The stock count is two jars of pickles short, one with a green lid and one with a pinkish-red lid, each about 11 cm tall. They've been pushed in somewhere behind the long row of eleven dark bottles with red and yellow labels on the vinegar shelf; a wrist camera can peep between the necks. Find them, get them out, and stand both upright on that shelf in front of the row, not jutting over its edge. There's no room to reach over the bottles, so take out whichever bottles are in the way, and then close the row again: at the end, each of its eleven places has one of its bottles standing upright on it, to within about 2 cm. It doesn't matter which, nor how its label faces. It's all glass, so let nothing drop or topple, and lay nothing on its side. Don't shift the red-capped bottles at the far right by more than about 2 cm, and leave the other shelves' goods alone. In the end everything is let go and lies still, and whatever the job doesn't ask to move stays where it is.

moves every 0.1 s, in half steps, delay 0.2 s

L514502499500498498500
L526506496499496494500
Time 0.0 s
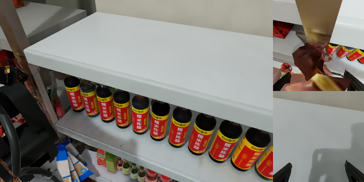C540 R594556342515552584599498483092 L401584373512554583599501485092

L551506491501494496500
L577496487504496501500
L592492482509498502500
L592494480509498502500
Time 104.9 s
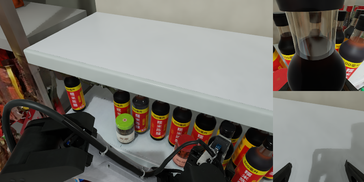C540 R594556342515552584599499483092 L555619325568520571572500431064

L431430483503530475490
L440438489503526477490
L439440503505522476490
L440438507507522476490
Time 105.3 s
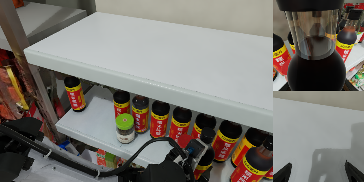C540 R594556342515552584599499483092 L542618322577521561562500422064

L450436505507520476490
L453432508509518475490
L452432513509518477490
L450434513511516477490
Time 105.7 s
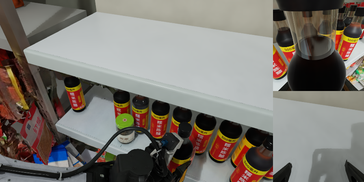C540 R594556342515552584599499483092 L530618326579521557559501419064

L448434514514514479490
L449434511516516480490
L464436502518516480490
L463438500518516482490
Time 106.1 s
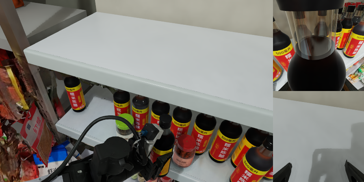C540 R594556342515552584599499483092 L518618333578522559560500420064

L457442499519516484490
L470444494519516484490
L472442492522516487490
L467446491520516489490
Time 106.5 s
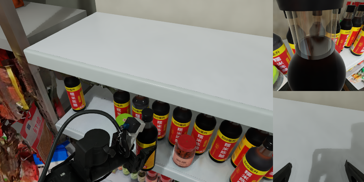C540 R594556342515552584599499483092 L507619339575522563564500423064

L452450496521510491490
L451442499525508492490
L455444491526508496490
L459444489526510498490
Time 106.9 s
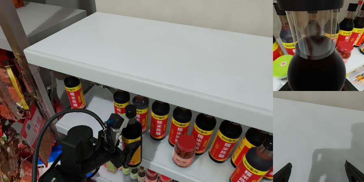C540 R594556342515552584599499483092 L495620343569524568570498429064

L458438495528506498490
L457432501531504499490
L475434497529508500490
L480434511527508502490
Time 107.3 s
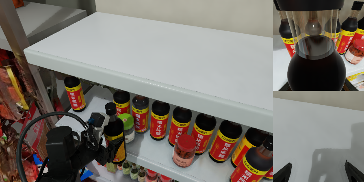C540 R594556342515552584599499483092 L481622347559524577580497440064

L479430525528506504490
L467432538526500505490
L479436527524502505490
L488432538524504505490
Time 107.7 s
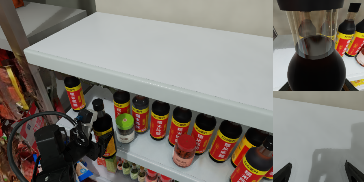C540 R594556342515552584599499483092 L471622352552523583585498448064

L489426554526504507490
L490428556524504505490
L493430563519502502490
L502426573521502502490
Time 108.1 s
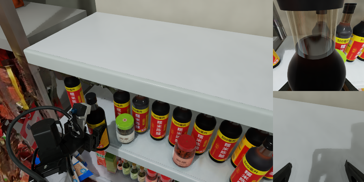C540 R594556342515552584599499483092 L465622360545522586588500453064

L504416575525502503490
L506414581525500503490
L509416586525500501490
L513414595527500500490
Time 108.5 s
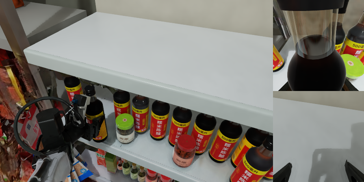C540 R594556342515552584599499483092 L462623370541524588590500457064

L518414599526500498490
L522418600526500498490
L523418575526502498490
L526422564528502498490
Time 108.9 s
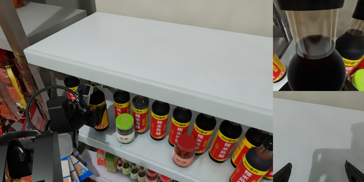C540 R594556342515552584599499483092 L462623383538524589592500461064

L532424561528504498490
L538428561528506498490
L537428557528506498490
L529448539524506497490
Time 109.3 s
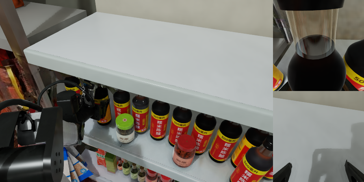C540 R594556342515552584599499483092 L464625392536524590593500463064

L522462526518506496490
L518472517514506497490
L517484511507506496490
L518494506503504497490
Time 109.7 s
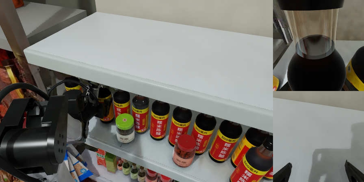C540 R594556342515552584599499483092 L466627396535523591593501464064

L517502502501504496490
L516508500499504496490
L518514498497504497490
L518516496495504495490
